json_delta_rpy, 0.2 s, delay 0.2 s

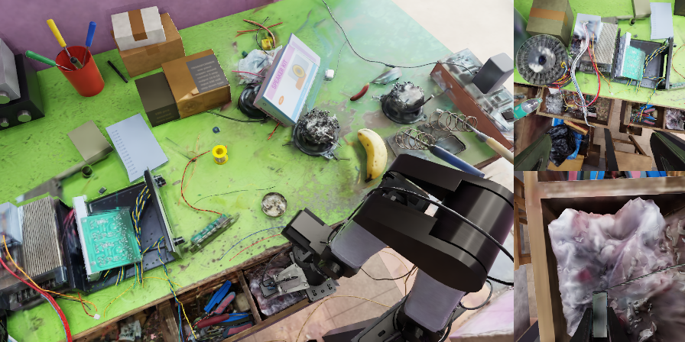R 178 -118 -106, 4 35 -93, 98 -20 -3, 15. L 277 271 314, 51 0 -86, -2 -100 -1, 92. Camera 120 22 701, 37 -25 -89, -56 -83 0

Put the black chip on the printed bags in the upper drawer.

{"right": {"position": {"x": 1.9, "y": -0.5, "z": 0.1}, "rotation": {"roll": -0.5, "pitch": -0.3, "yaw": -0.5}, "grip": 0.42}}
